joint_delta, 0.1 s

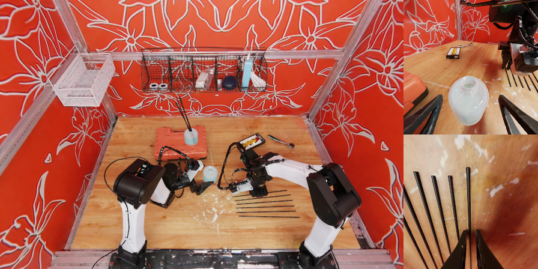R joints 29 103 63 -49 0 -67, 265 -156 13, 0 0 -100, 99 11 0, 16. L joints -22 117 31 70 45 11, 335 49 57, 40 -90 -19, -91 -41 2, 92. Camera -130 69 877, 65 0 -76, 0 -100 0

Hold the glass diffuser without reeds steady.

R500500500500500500501 L492538522525490495501
